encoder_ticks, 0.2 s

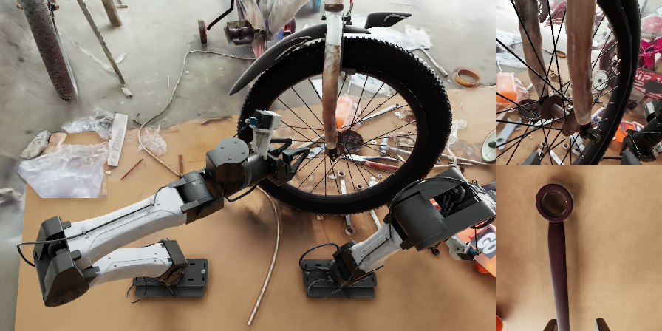R joints -69 92 53 -50 -4 64, 105 -470 34, 7 2 -100, -73 68 -4, 26. L joints -57 56 44 7 -1 -24, 200 -77 327, 55 -83 -8, -74 -53 40, 56. Camera -176 40 843, 54 -2 -84, 0 -100 2
1266,3100,2652,1480,2006,2775,26,1395,2682,2551,2126,2039,1772,56

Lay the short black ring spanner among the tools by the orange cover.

1273,3107,2640,1525,2011,2788,27,1395,2682,2551,2126,2039,1772,56
